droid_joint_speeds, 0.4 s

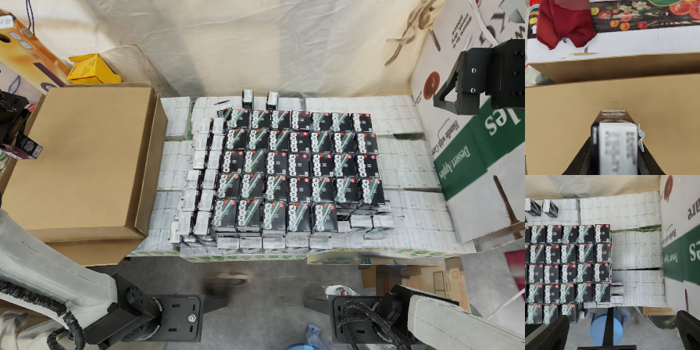R joints -13 77 98 -84 -6 -11, 275 -278 392, 46 -1 -89, -2 -100 0, 94. L joints 34 113 100 -65 -22 -52, 317 517 230, -5 43 -90, 100 -2 -6, 33. Camera 44 3 642, 43 1 -90, 1 -100 -1

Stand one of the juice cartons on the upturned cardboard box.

[0.00, 0.00, 0.00, 0.00, 0.00, 0.00, 0.00, 0.00, 0.02, -0.22, 0.23, -0.01, -0.05, 0.70]
